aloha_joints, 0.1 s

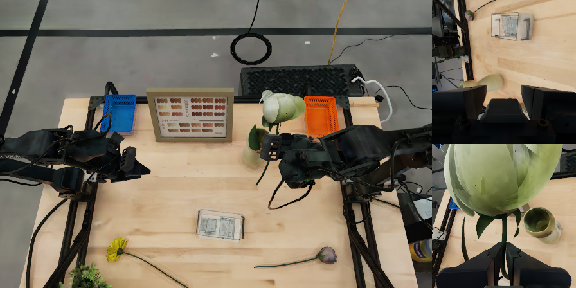R joints 14 84 101 -80 42 -87, 42 -143 360, 58 47 -66, 18 -87 -47, 3. L joints 1 47 51 -45 1 -89, -12 203 255, -4 -75 -66, 2 66 -75, 45. Camera -275 -10 1047, 40 2 -91, 1 -100 -1
[0.022, 0.815, 0.885, -0.792, 0.022, -1.549, 0.57, 0.248, 1.472, 1.757, -1.392, 0.730, -1.517, 0.03]

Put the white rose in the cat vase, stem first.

[0.022, 0.815, 0.885, -0.792, 0.022, -1.549, 0.57, 0.169, 1.471, 1.790, -1.335, 0.767, -1.780, 0.00]
